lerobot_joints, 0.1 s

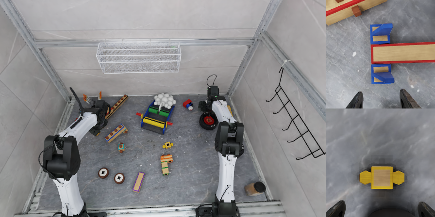R joints -5 140 122 -44 5 8, 583 -370 42, 44 -13 -89, -25 -97 1, 87. L joints -8 118 92 -52 -24 -62, 443 314 71, 24 38 -89, 84 -54 0, 45. Camera -67 -30 912, 61 -4 -79, -5 -100 2
{"right_j1.pos": -4.8, "right_j2.pos": 140.4, "right_j3.pos": 121.6, "right_j4.pos": -43.9, "right_j5.pos": 4.8, "right_j6.pos": 7.9, "right_grip.pos": 96, "left_j1.pos": -8.2, "left_j2.pos": 117.6, "left_j3.pos": 91.8, "left_j4.pos": -52.4, "left_j5.pos": -23.9, "left_j6.pos": -62.4, "left_grip.pos": 50}

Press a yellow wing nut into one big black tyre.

{"right_j1.pos": -4.8, "right_j2.pos": 140.2, "right_j3.pos": 122.0, "right_j4.pos": -42.0, "right_j5.pos": 5.2, "right_j6.pos": 8.2, "right_grip.pos": 97, "left_j1.pos": -8.2, "left_j2.pos": 117.6, "left_j3.pos": 91.8, "left_j4.pos": -52.4, "left_j5.pos": -23.9, "left_j6.pos": -62.4, "left_grip.pos": 51}
